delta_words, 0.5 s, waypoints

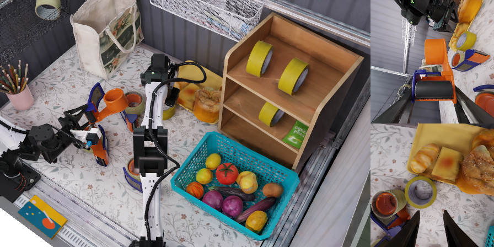R -72 1129 925, 12 90 42, 92 5 -38, 43. L -328 1065 809, 58 1 82, 22 96 -16, 60. Camera 1248, 0 81 59, 100 1 0

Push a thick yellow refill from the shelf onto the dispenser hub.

R right 8 down 24 near 4 tipnear 3 cw 2 tipright 2 close 1 L right 0 tipaway 0 close 41
